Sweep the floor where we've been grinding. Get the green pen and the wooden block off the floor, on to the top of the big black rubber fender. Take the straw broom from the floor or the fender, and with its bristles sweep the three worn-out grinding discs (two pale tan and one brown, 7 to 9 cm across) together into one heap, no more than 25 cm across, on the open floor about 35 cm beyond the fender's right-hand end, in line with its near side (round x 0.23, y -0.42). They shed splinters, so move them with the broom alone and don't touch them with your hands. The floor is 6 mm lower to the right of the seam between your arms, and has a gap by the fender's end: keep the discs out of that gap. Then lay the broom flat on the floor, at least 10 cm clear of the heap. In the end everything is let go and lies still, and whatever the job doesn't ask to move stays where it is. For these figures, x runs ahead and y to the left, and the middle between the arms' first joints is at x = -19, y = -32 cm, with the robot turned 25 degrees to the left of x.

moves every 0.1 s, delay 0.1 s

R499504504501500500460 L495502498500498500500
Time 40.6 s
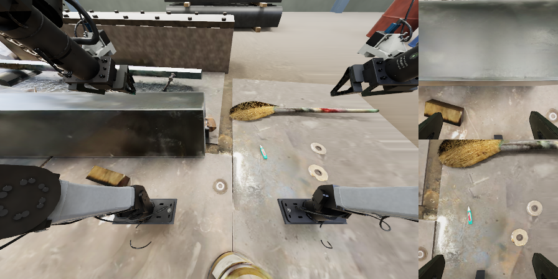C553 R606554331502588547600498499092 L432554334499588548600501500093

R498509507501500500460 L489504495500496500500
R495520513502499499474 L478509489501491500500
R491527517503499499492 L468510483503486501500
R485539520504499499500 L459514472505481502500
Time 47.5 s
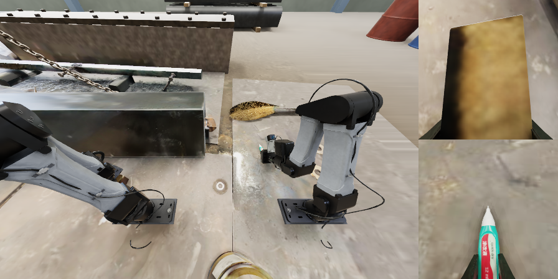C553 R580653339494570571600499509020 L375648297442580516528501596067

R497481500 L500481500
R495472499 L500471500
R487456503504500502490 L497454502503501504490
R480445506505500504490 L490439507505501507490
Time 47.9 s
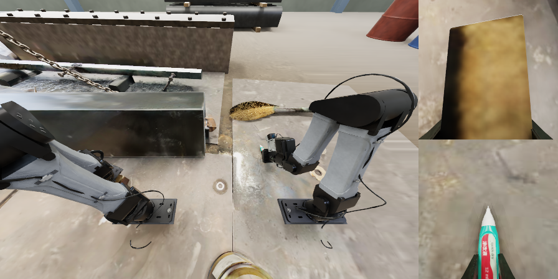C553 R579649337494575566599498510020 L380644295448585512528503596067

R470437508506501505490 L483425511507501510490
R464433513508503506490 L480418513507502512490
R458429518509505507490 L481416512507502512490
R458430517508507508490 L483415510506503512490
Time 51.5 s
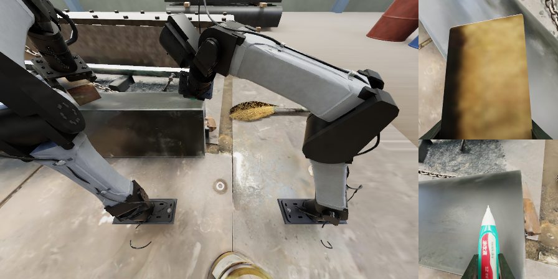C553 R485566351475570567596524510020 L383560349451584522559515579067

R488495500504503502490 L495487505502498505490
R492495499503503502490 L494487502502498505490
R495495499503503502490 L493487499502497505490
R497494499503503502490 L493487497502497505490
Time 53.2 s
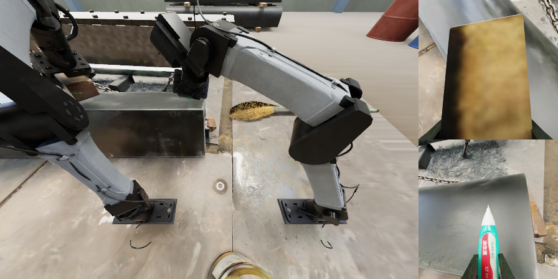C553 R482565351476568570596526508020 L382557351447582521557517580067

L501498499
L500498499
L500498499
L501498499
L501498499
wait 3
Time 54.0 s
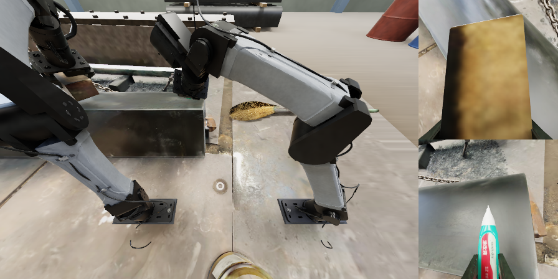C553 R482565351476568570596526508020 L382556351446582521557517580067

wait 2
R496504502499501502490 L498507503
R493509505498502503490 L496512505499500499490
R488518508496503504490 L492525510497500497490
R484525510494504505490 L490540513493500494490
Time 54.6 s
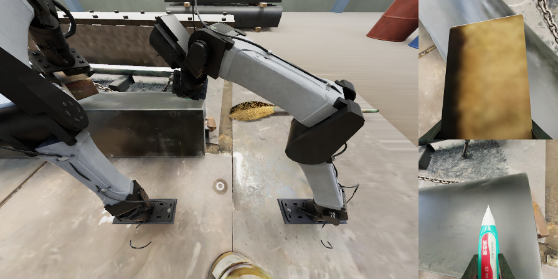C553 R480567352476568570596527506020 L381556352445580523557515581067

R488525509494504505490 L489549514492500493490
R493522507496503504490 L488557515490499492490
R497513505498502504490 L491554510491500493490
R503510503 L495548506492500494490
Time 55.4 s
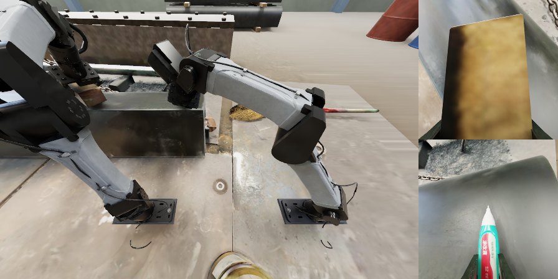C553 R474576354475569568595531503020 L378569356449584520557516580067

R506500500498500500520 L499521499495500497527
R506500500498500500520 L498521499495500497527
R506500500498500500517 L498521499495500497522
R506502500 L499521498495500497500
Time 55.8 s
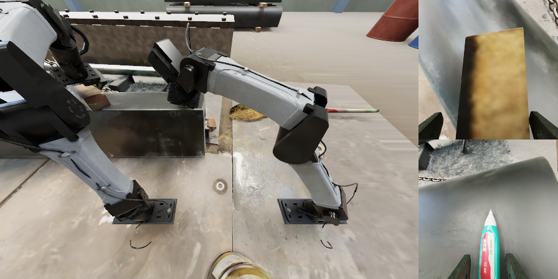C553 R475575354475569568595532503039 L378568357449583520557515581092

R505503501 L499521498495500497500
R504502501 L500517499496500497500
R503502501 L500512501497500498500
R501502500 L500510502498501498500
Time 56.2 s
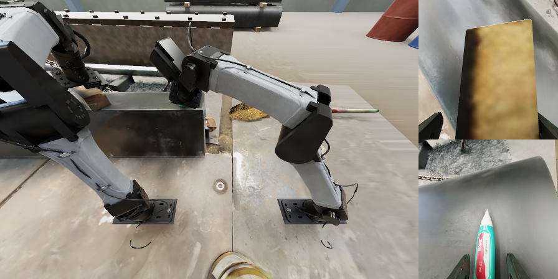C553 R476575354475570567595532502039 L378571356450584518557517581092

R501498497 L502504502499501499500
R502494495 L503497501500501500500
R505485488 L506481499502501503500
R506476482 L510467498504502506500
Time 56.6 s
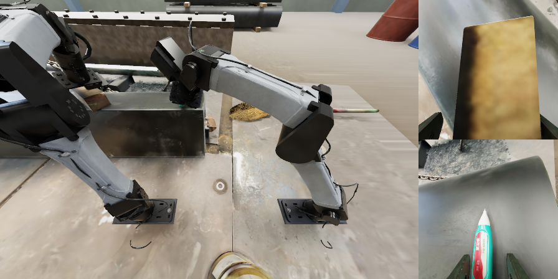C553 R477575353476571566595530502040 L378572355450585517557517580092

R511468484500502502500 L513450498507504508500
R514462489501504504500 L517435498510506510500
R520465505502507506508 L525435496511512507478
R526472520502510508508 L530440494510517504478
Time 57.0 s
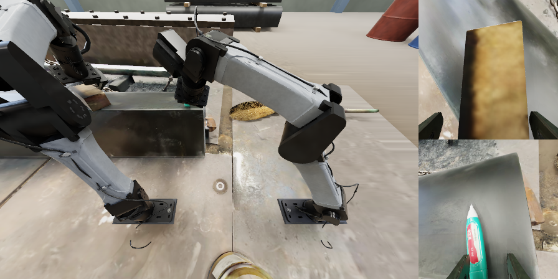C553 R484572349482576563597526497044 L382563355448583522560517578081

R541483537500514507500 L540456494508526498490
R554490548499517506500 L548470498507533493500
R560497550498518506500 L556480497506539490500
R559501546498517506500 L561486497506542489500
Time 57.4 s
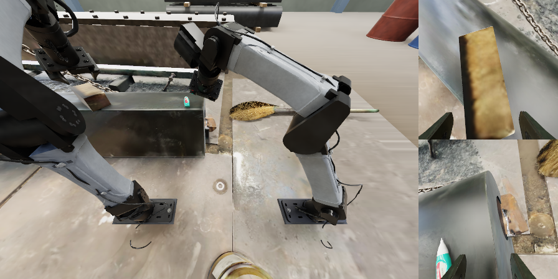C553 R501575364492579561594527478047 L392554353460583538578510562071

R558502540498516507500 L564486496508544489500
R559501536499516507500 L565483495511545490500
R561501534500517507500 L566479492514545491500
R562502533501517507500 L567476489516545491500
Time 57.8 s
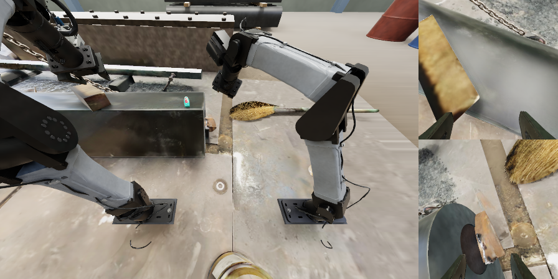C553 R524582377502584555586526457047 L408554351488584553596497528071

R560505535502517508500 L567473486518545492500
R558507537503517509500 L566472483520545493500
R556510539505516510500 L564470480523543493500
R554513541507516510500 L563468477525542494500
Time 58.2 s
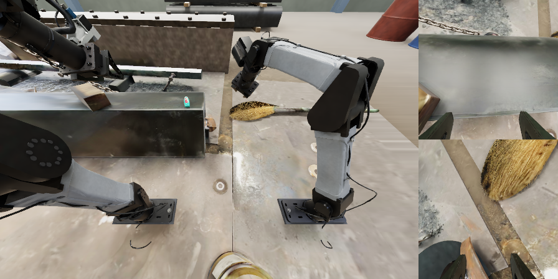C553 R546590390507585553573532440047 L426549347519575563598487487071

R555517540507516510500 L562466474527541494500
R556519539507516510500 L561464471529540494500
R559525536506515509500 L555465472529536494500
R561533533505515508500 L549466472528533494500
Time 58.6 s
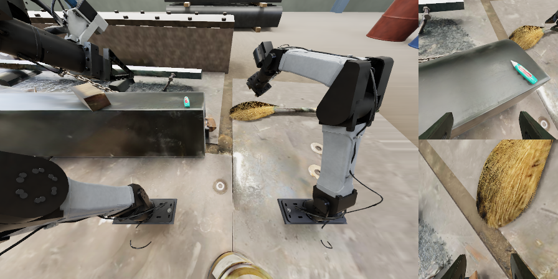C553 R568595403508581558556545430047 L442543340546558567586489450071

R563540528504515507500 L539472476523526495500
R563541524503515507500 L530476481519520496500
R565538520504514507500 L521482486513513497500
R567536518505514507500 L514485490509509498500
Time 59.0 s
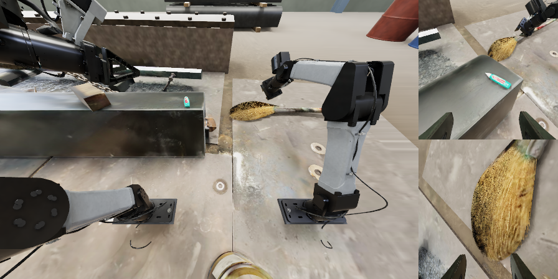C553 R592607411512579560538552424047 L450538335561546565575495433071

R569536512506514507500 L510488492507506499500
R569537508506514506500 L509489493506505499500
R567537503505514506500 L508490493505504499500
R566537500505513506500 L508490493504503499500
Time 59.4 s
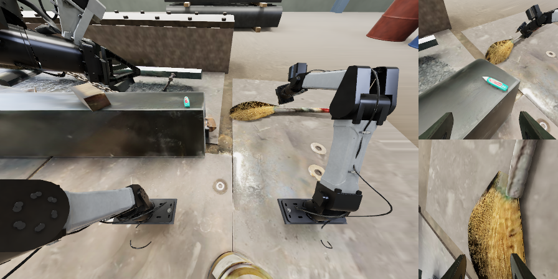C553 R617617413518576563520560422047 L451537335563544564573497431071

R557538502505511505500 L506492494504503499500
R549539504504509504500 L505494496503502499500
R533542510503506503500 L503497498
R522542516502503502500
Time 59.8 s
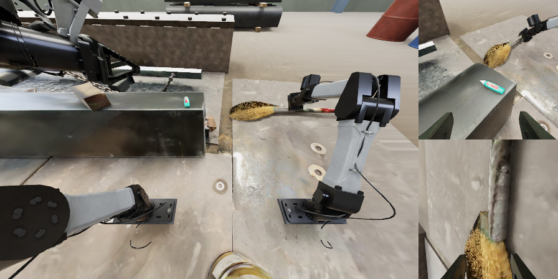C553 R636629411522575563506563423047 L453535333565541564571499430071

R512534523503501500500
R508523528505500499500
R506511526506500498500
R506505523505500497500
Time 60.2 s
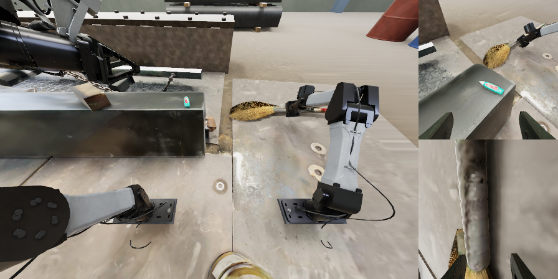C553 R639642415521576562504562422047 L453535333565541564571498429071

R504499518505500497500
R504496515504500497500
R503495512504500498500
R503496512504500498500
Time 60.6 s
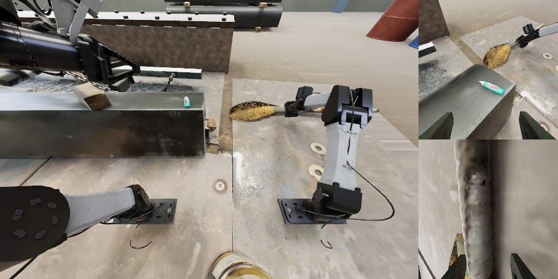C553 R640643417521575562504563422047 L453535334565540564571499429071

R503497511504500498500
R503497511504500498500
R502498508502500498500
R501498505
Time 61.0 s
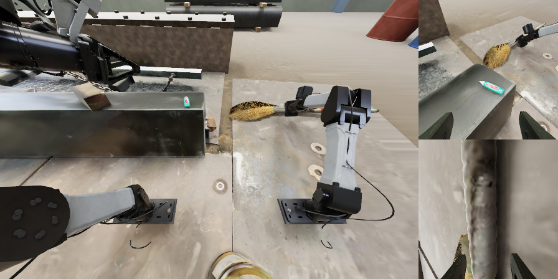C553 R640642419521574564505565424047 L453535334565540564571499429071

R501498503
hold
hold
hold
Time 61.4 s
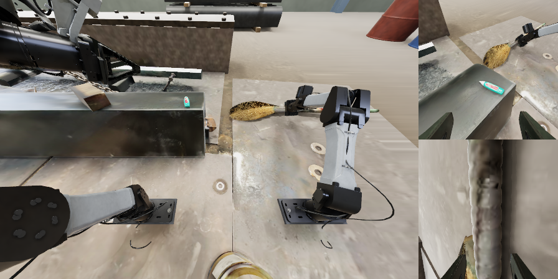C553 R640642419521573565505565425047 L453535334565540564571499429071

hold
hold
hold
hold
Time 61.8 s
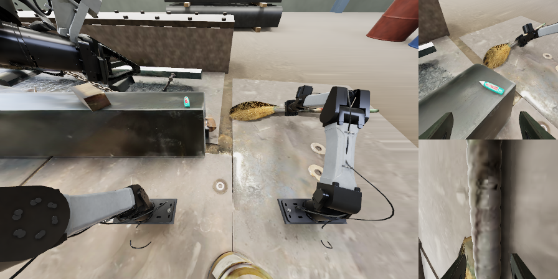C553 R641642419522573565505565424047 L453535334565540564571499429071

hold
R501503504
R502506508
R503512512
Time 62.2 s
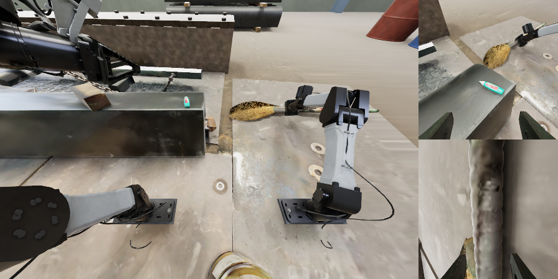C553 R641642421522573565505566425047 L453535334565540564571499429071

R504516512
R503516511
R502511507
R502507507
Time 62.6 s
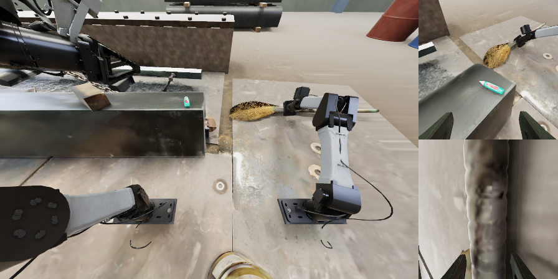C553 R642647425522573564505565424047 L453535334565541564571499430071

R502505507
R502505507
R501507505
R501507503
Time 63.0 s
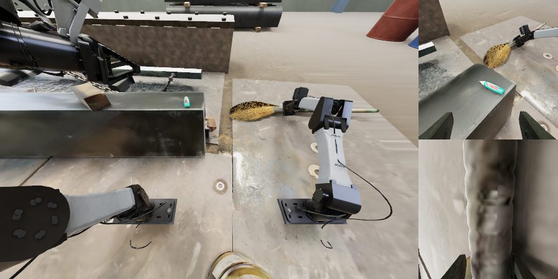C553 R643649427522573565505565424047 L453535334565541564571499430071

R501507504
R502506504
R501505503
R500505500
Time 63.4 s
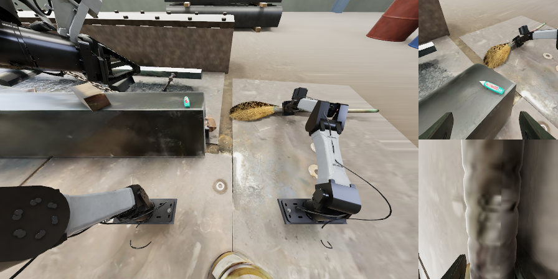C553 R644650429523572565505566425047 L453535334565541564571499430071

R499505498499500500460
R499505498499500500460
R499503499500500500474
R499502499499499499474
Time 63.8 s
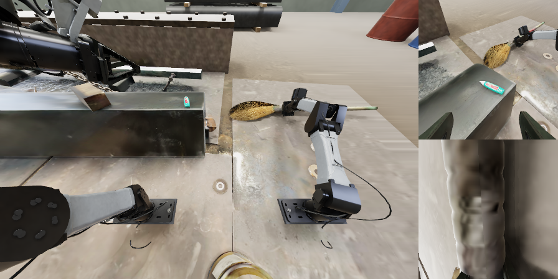C553 R644651429523573565504566425026 L453535334565541564571499430071

R499502498499499499474
R500502498
R500502498
hold
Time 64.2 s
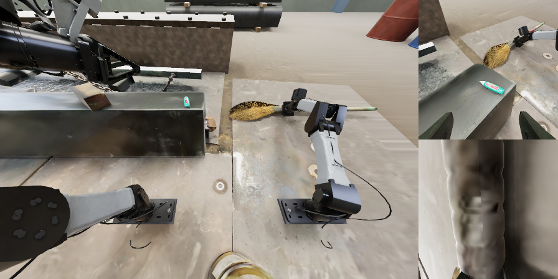C553 R644651429523573565503566425026 L453535334565541564571499430071

hold
R500496497501498499490
R499491495502498499490
R498479491505498499490
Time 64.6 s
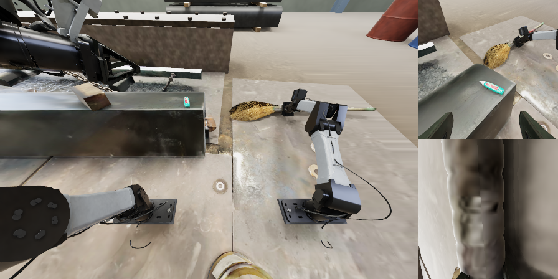C553 R644651428523571566503568426026 L453535334565541564571499430071

R497466489509498499490
R496451488513498500490
R497436490517498500490
R496419492521498501490
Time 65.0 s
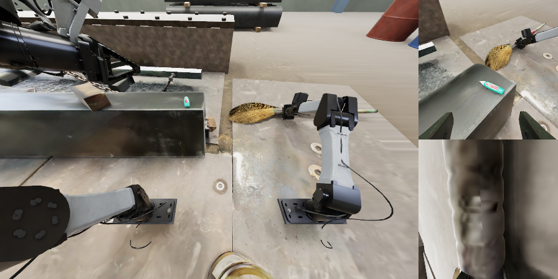C553 R642650420523567570504571430026 L453535334565541564571499430071

R498424501518498502490
R496416502521499504490
R496426508520500506490
R491416500522500508490
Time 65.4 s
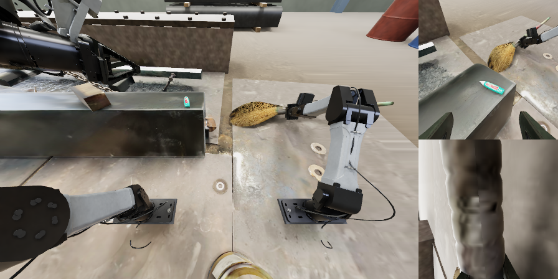C553 R641640415526560576510576436026 L453535334565541564571499430071

R493423505520500509490
R489410499524500510490
R491418507523500510490
R493429510520499511490
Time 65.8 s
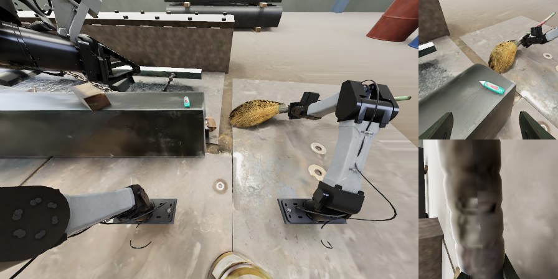C553 R640631410527554580512581442026 L453535334565541564571499430071

R489421505523499512490
R489429503521499513490
R486414496524499513490
R489418504523499513490
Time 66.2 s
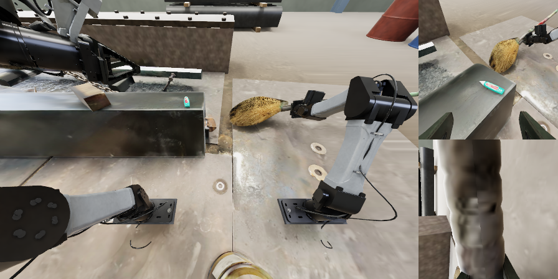C553 R638624407526548584513584448026 L453535334565541564571499430071

R491429507520500514490
R489425504522499514490
R485419494524499514490
R486424497522499514490
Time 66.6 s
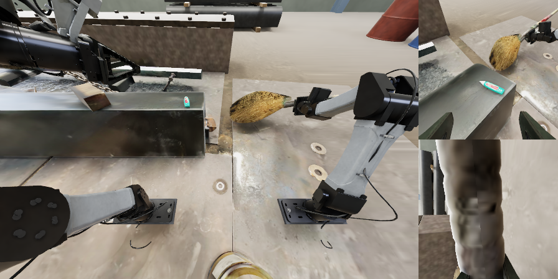C553 R636615403526542587513588454026 L453535334565541564571499430071

R487424502523498514490
R488430504522498514490
R488443503518498514490
R490449506516498513490
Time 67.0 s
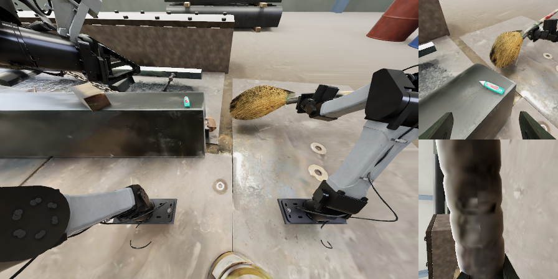C553 R635607401526536590512591460026 L453535334565541564571499430071

R491450508516498513490
R492450509516498513490
R492450509516498513490
R492449509516498513490
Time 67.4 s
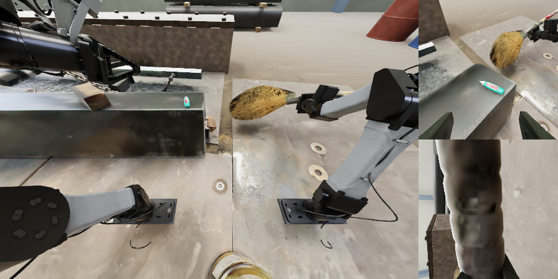C553 R635606401526535590512591461026 L453535334565541564571499430071

R492453508515498512490
R494465507512499511490
R497481505507500510490
R500494504503502509490
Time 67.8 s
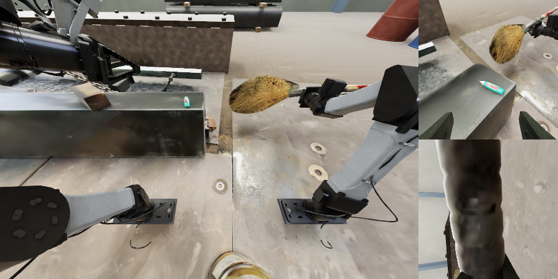C553 R633595403521526594508596472026 L453535334565541564571499430071

R502498503502502507490
R503498502501502504490
R502500501
R501502501
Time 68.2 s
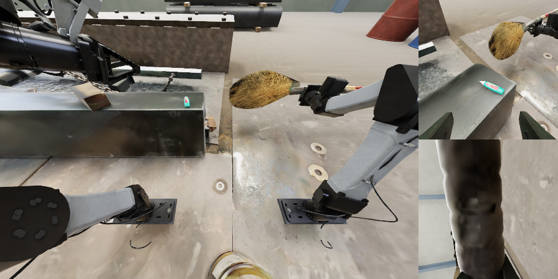C553 R633594403520525595502597474026 L453535334565541564571499430071

R501503500
R502502500
R502503500
R499500501500501498490
R496497503501502495490
R490489505502503490490
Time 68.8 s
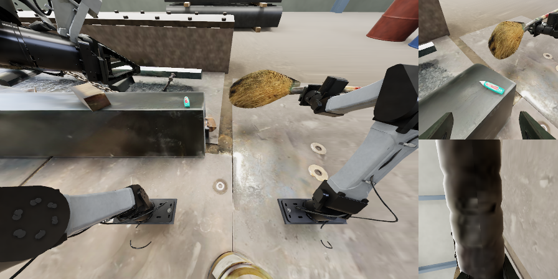C553 R633594403521525595502597474026 L453535334565541564571499430071

R481481508503504485490
R474474509504505481490
R472467508505507478490
R481469504505507480490
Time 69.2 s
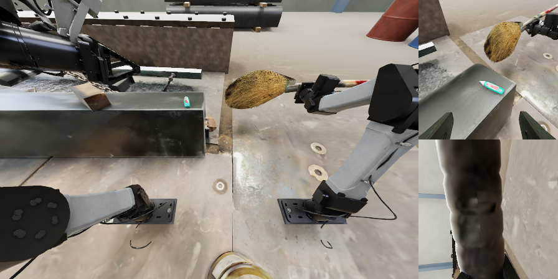C553 R623589407525519595515596477026 L453535334565541564571499430071

R483466500505510480490
R483461498506511480490
R485460496507512481490
R479457494507512481490
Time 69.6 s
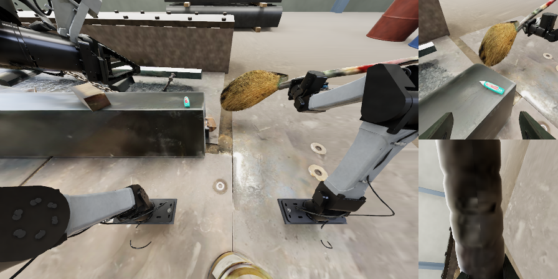C553 R615583408532510594530593480026 L453535334565541564571499430071

R477456491506512482490
R477456489506513482490
R477455486505511482490
R478455483504511482490
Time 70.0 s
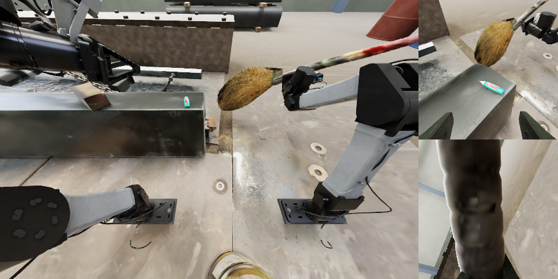C553 R604574407538499593544588483026 L453535334565541564571499430071

R478456480503510482490
R487465484502509486490
R487468482501507486490 L504498501501500499492
R484470479499505484490 L508495501502501498492
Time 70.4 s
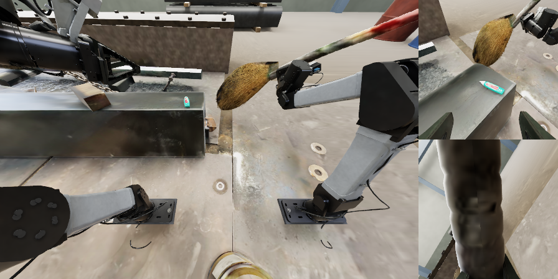C553 R596564404540492591555582483026 L452534334564540565571500430067

R478466476499504481490 L511495500501501497500
R473466472498502480490 L520491499502503495500
R473472471496502479490 L526487499503503493500
R476478471494503479490 L530486498503504491500
